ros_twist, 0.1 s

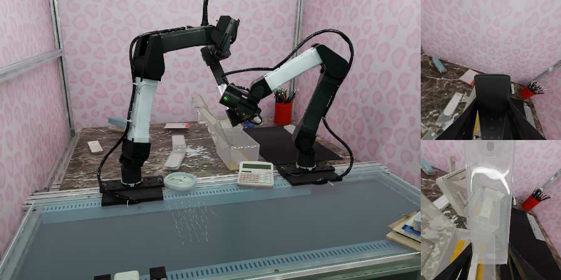R 216 -112 165, 91 -7 -41, 8 -94 33, 54. L 345 -36 379, 95 -1 -31, 9 -94 33, 45. Camera -1050 275 520, 92 -20 -32, -21 -98 0

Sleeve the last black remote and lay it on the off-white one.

right_twist: {linear: {x: 0.005, y: -0.012, z: 0.013}, angular: {x: 0.02, y: -0.04, z: -0.02}}
right_gripper: {position: 0.013}
left_twist: {linear: {x: 0.019, y: -0.001, z: -0.011}, angular: {x: 0.00, y: 0.21, z: -0.13}}
left_gripper: {position: 0.000}
